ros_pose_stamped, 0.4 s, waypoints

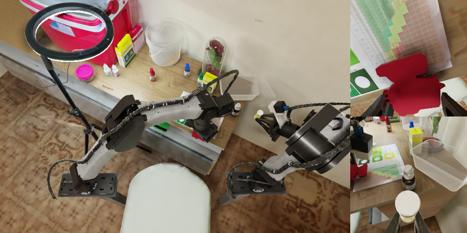R 222 -340 86, 64 66 -40, 71 -71 -4, 19. L 190 -117 34, 5 -5 -100, -73 -68 -1, 71. Camera -147 -20 827, 46 1 -89, -1 -100 -1
right_pose: {position: {x: 0.2219, y: -0.3402, z: 0.0861}, orientation: {x: -0.777, y: -0.312, z: -0.499, w: 0.223}}
right_gripper: {position: 0.0193}
left_pose: {position: {x: 0.1902, y: -0.1167, z: 0.0335}, orientation: {x: 0.917, y: -0.398, z: 0.033, w: 0.011}}
left_gripper: {position: 0.0708}

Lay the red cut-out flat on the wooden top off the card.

right_pose: {position: {x: 0.2217, y: -0.3400, z: 0.0860}, orientation: {x: -0.777, y: -0.311, z: -0.499, w: 0.223}}
right_gripper: {position: 0.0051}
left_pose: {position: {x: 0.2471, y: 0.0171, z: 0.0480}, orientation: {x: 0.924, y: -0.375, z: 0.065, w: 0.025}}
left_gripper: {position: 0.0560}
